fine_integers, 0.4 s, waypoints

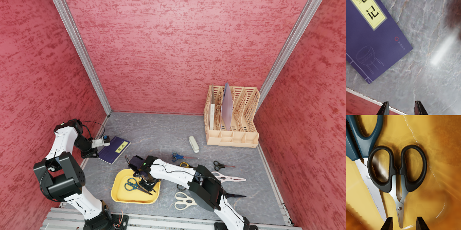R 173 120 38, 0 9 -100, 87 -49 -5, 24. L 285 435 129, 7 -15 -99, -86 -51 1, 29. Camera -86 -17 862, 69 5 -72, 7 -100 0
17284,11982,3779,-26472,-15374,-648,2440,28544,43498,12884,26378,-15079,2102,2922

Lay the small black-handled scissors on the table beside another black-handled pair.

17273,12204,2790,-26208,-15557,-292,2448,28549,43443,12935,26447,-14996,2171,2978
